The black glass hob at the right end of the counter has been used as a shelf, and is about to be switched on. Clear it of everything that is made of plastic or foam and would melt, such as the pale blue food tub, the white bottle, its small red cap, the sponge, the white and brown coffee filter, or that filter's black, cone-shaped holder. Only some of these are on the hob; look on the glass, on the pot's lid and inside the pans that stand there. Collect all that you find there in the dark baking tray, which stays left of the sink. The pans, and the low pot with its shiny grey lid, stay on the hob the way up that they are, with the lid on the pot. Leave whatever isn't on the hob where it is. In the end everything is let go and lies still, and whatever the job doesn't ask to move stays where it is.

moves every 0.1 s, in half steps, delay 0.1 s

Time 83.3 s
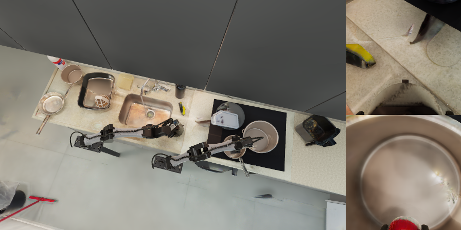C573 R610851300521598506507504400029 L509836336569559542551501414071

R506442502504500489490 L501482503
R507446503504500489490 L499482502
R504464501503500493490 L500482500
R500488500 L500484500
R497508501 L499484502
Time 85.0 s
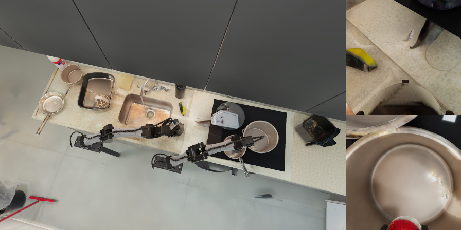C573 R611843300526596507507506400029 L509833336570558543552501414071

L500506500
L500508500
L500506500
R478494500500498500490 L490486503
R458490503500496500490 L481466505
R441482502 L467440508500500500490
R440454504501494492490 L455416510
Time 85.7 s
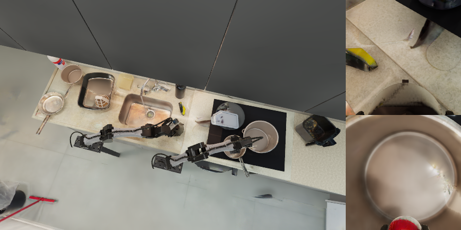C573 R605848299519598506507504400029 L508832336569558543552501415071

R455436510504494484490 L455410510500502496490
R459438511504492484490 L455412510
R456450508503492486490 L454426507
R450462506502492490490 L455438506500504504490
R445464508501492492490 L451442504500506506490
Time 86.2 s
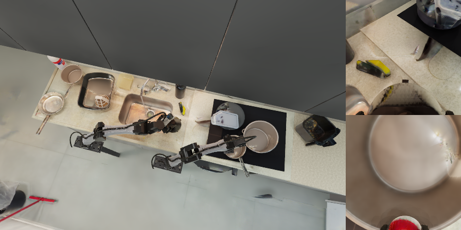C573 R594843299522597507510505401029 L500812340572553544554498416071

R447460509502492490490 L447438503500506506490
R449460508503492488490 L445436504500506504490
R441462507502492490490 L438436505500506504490
R437464507504490491490 L435442506500506506490
R450468506504492491490 L449466503499506508490
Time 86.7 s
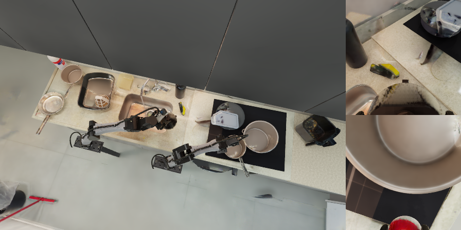C573 R582840300522597508515505401029 L491796342573552545554497416071

R446470506504492491490 L445474504501506509490
R439472506501490492490 L438480503500506511490
R424476506501488492490 L424482506500506511490
R421474505503486493490 L418470510499506508490
R419476502503486493490 L412472510500506506490
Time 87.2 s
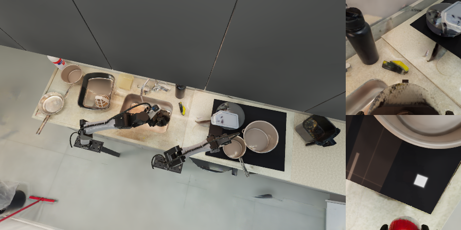C573 R569838301523597510521505402029 L478789345572553545555498416071

R419480502502486494490 L412478510500506506490
R417484503501484496490 L413496508498506510490
R415488502501482498490 L417506508498506510490
R413490502501482498490 L419514508497504512490
R410492503501480498490 L417520508497504512490
